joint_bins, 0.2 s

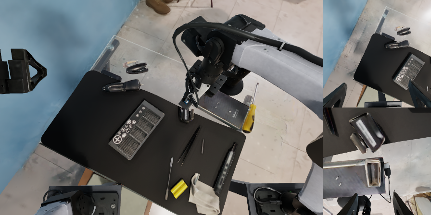R joints 37 127 112 -74 1 -105, 353 -51 84, 2 1 -100, 61 79 2, 50. L joints 12 78 100 -84 7 11, 279 348 317, 48 -2 -87, -2 -100 1, 92. Camera 118 85 587, 32 -2 -95, -1 -100 2

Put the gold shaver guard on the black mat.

131 126 116 137 128 131 138 128 128 128 128 128 128 255
